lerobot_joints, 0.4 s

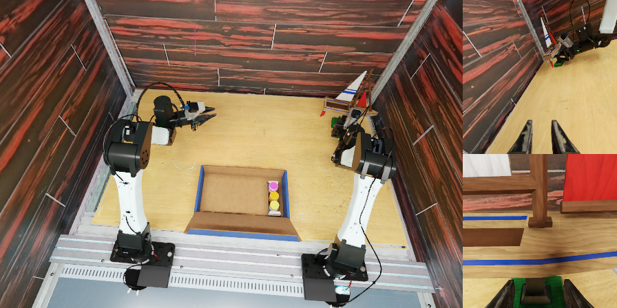R joints -13 142 73 62 -2 0, 598 -436 55, 97 -19 -12, -19 -98 0, 49. L joints -3 123 68 55 67 26, 486 126 177, 34 -94 -1, -86 -31 -42, 19. Camera -159 16 883, 55 3 -84, 7 -100 1
{"right_j1.pos": -13.2, "right_j2.pos": 141.9, "right_j3.pos": 73.0, "right_j4.pos": 62.3, "right_j5.pos": -1.7, "right_j6.pos": 0.4, "right_grip.pos": 54, "left_j1.pos": -3.0, "left_j2.pos": 123.4, "left_j3.pos": 68.2, "left_j4.pos": 54.5, "left_j5.pos": 66.9, "left_j6.pos": 25.6, "left_grip.pos": 21}

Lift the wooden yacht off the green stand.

{"right_j1.pos": -12.7, "right_j2.pos": 143.3, "right_j3.pos": 76.6, "right_j4.pos": 57.9, "right_j5.pos": -1.1, "right_j6.pos": 0.0, "right_grip.pos": 54, "left_j1.pos": -3.0, "left_j2.pos": 123.4, "left_j3.pos": 68.2, "left_j4.pos": 54.5, "left_j5.pos": 66.9, "left_j6.pos": 25.6, "left_grip.pos": 20}
